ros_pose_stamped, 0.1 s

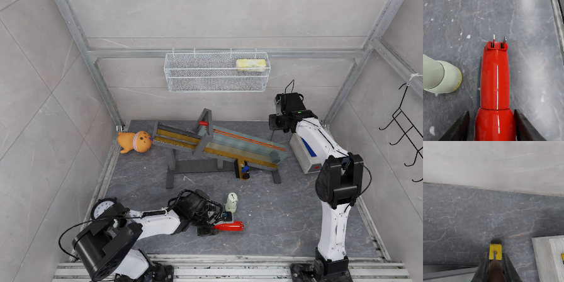R 569 -221 192, 67 4 -74, 7 -100 1, 17. L 173 43 35, 9 -64 -76, -99 0 -12, 53. Camera -114 72 896, 63 0 -77, -1 -100 0
right_pose: {position: {x: 0.5692, y: -0.2206, z: 0.1918}, orientation: {x: -0.933, y: -0.036, z: -0.358, w: 0.007}}
right_gripper: {position: 0.0166}
left_pose: {position: {x: 0.1726, y: 0.0426, z: 0.0352}, orientation: {x: 0.651, y: -0.676, z: 0.281, w: 0.200}}
left_gripper: {position: 0.0532}

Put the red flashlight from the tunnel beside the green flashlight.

right_pose: {position: {x: 0.5670, y: -0.2247, z: 0.2036}, orientation: {x: -0.928, y: -0.032, z: -0.370, w: 0.005}}
right_gripper: {position: 0.0000}
left_pose: {position: {x: 0.1711, y: 0.0437, z: 0.0292}, orientation: {x: 0.652, y: -0.678, z: 0.271, w: 0.207}}
left_gripper: {position: 0.0588}
